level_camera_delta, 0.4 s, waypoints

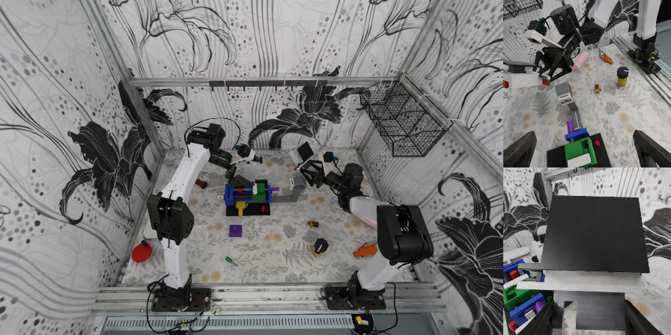R 230 682 573, -75 8 66, 67 7 74, 66. L 3 591 477, 89 43 -14, -24 19 -95, 94. Camera 895, 0 77 64, 100 1 0

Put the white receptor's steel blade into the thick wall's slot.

R407469429524461503458 L522489497496503495501
